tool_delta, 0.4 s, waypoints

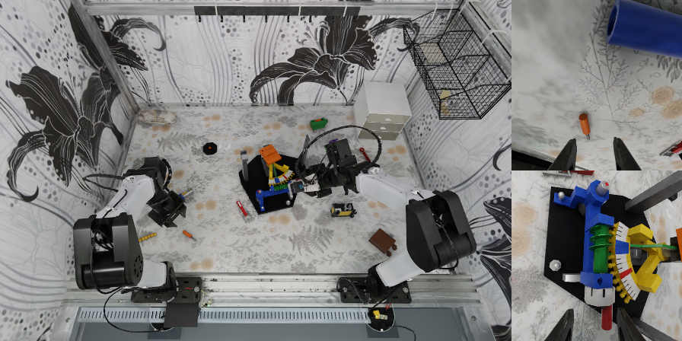R 147 809 436, -59 77 25, -24 -46 85, 40. L -255 842 325, 18 98 -5, 62 -7 78, 32. Camera 903, -1 86 52, 100 1 0

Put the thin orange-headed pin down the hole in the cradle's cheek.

R501503490498500502499 L486488518505492490499
